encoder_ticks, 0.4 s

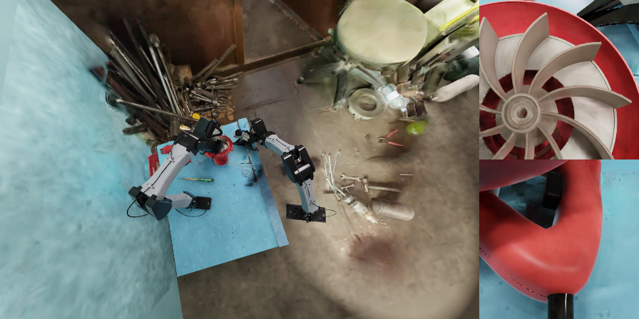R joints 34 139 96 -8 -52 -38, 379 98 34, -13 87 -48, 99 9 -11, 12. L joints -23 87 80 -65 5 -13, 295 175 186, 23 -20 -95, -21 -97 15, 3. Camera 67 -5 885, 24 9 -97, 9 -99 -7
2439,3628,3136,1955,1455,1621,12,1783,3038,2956,1303,2108,1898,3

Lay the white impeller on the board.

2438,3626,3141,1948,1459,1622,0,1617,2907,2977,1274,1936,1763,0
